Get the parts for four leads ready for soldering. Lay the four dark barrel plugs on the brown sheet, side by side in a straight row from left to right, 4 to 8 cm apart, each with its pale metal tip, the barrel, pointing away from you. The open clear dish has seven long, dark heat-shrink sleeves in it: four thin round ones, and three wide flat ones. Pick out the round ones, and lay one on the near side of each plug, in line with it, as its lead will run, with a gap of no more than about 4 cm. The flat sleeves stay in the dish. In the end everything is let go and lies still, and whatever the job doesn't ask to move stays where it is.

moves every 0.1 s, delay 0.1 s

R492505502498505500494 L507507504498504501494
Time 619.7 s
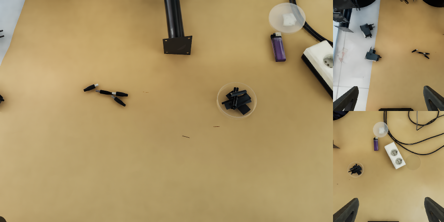C567 R586601319500587549600500499094 L411601318502588548600498499094

R484510504495509500494 L513513508495509502494
R474517507493513501492 L520522512493513502491
R473521509493518501494 L522528515493516502494
R474524509492521501491 L523530516493516503491
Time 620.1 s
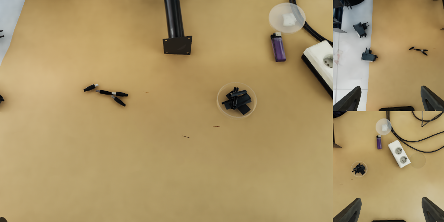C567 R579604320501590544600501496085 L416605320506590543600498491085

R476524510493523500494 L523529517495517503493
R477523510494523500492 L523528518496517503491
R477525509494523500494 L522530517495517503494
R477525509495523501491 L522530517495517503491
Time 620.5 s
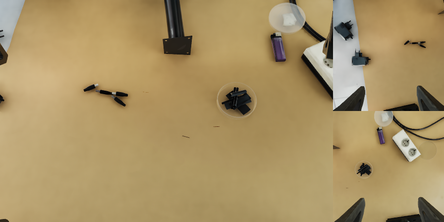C567 R568613323506594535598501481075 L423615324510594534597498475074

R476525510495523501494 L522531517495517503493
R476524510495523501492 L522532516495518503491
R475524510496522502494 L521533515495518503494
R475523510497522502491 L521534514495518504491
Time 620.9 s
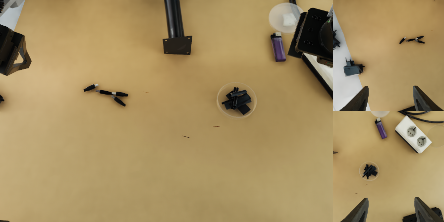C567 R558622325510596525593500463064 L430625328513596525591498459063

R475521511497521503494 L521535513495518504493
R475523510497521503492 L521535513495518504491
R474524510496520503494 L519535512495518505494
R473523510497520504491 L518536512495518506491
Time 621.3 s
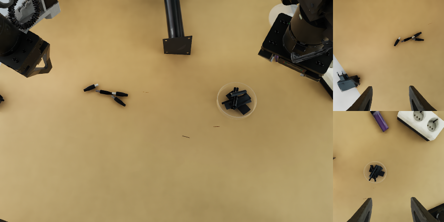C567 R550631328512598517585499447054 L436636332514598516583498445052

R471524509496519505494 L517538510495518506493
R471526508496519506491 L516539509495518506491
R471528507495519507494 L514539509495518506494
R473530505495519507491 L513539508495518507491
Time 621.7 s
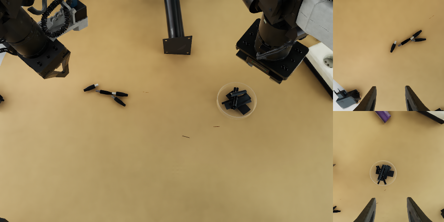C567 R542641331511599511575499434043 L442647336511599509573498432041

R474530503495518507494 L512538507496518507494
R481522501496513505500 L509528505497514505500
R485522498496512504494 L506525503497513505493
R488523496495511504494 L504524501497511505493
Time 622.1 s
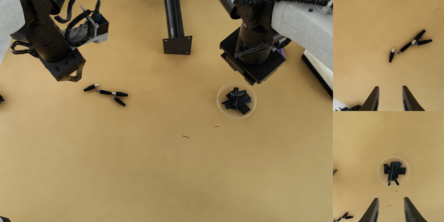C567 R535650333506600508564502423035 L446657338508600504562499421032

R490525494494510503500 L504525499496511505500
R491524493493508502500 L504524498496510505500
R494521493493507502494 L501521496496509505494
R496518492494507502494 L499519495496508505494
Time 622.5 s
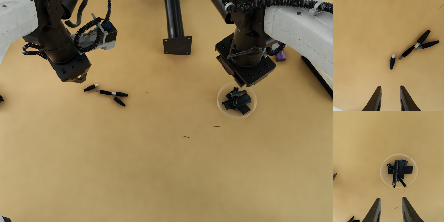C567 R533655334503600506557503418030 L447663340505600503555500416026

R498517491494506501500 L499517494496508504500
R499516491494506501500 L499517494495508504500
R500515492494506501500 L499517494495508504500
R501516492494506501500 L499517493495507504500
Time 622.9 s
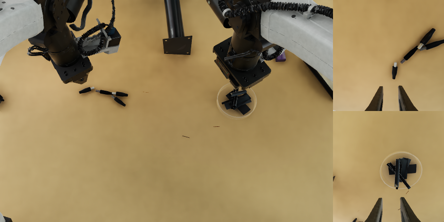C567 R532658334501600505552504415026 L447666340503600502550501414022

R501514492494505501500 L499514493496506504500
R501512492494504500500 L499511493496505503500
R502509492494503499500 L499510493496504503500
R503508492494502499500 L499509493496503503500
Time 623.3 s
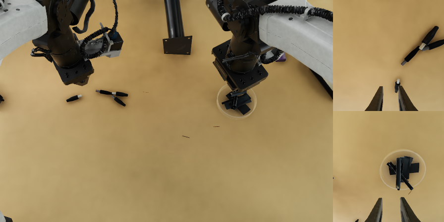C567 R531661334499600504550504413026 L447668341502600502547501412022

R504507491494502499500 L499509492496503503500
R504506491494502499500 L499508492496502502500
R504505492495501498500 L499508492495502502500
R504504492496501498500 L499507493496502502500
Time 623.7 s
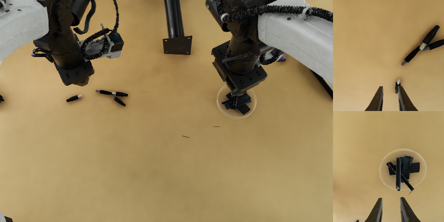C567 R530662334498600503549503413026 L447668340501600502546501411022

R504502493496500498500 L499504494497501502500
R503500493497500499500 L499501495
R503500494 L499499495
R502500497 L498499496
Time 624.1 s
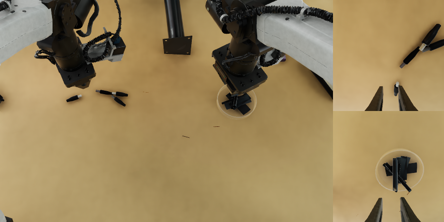C567 R531662332499600500548500412026 L448670340500600500545500410022

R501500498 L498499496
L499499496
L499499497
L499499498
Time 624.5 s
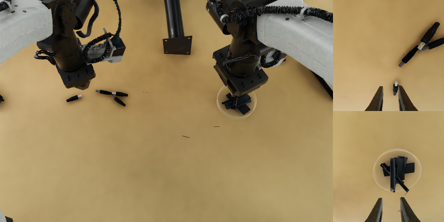C567 R531663332500600499548499412026 L447670339500600499545499410022

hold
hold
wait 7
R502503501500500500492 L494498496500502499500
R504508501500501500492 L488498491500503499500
